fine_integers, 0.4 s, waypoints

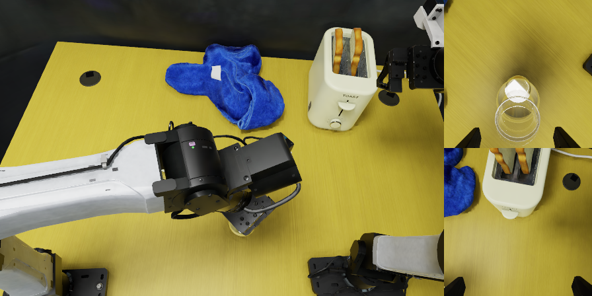R 274 -358 301, 46 1 -89, -3 -100 -3, 95. L 111 -64 194, 26 -31 -91, -78 -63 -1, 65. Camera -83 3 710, 50 -5 -87, -5 -100 3
27440,-35796,30088,-30353,527,-7348,9460,11115,-6444,19406,26273,-12619,5637,6482

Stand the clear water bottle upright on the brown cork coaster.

27437,-35795,30090,-30352,527,-7349,9460,12148,-7779,17099,26208,-12711,5611,5328
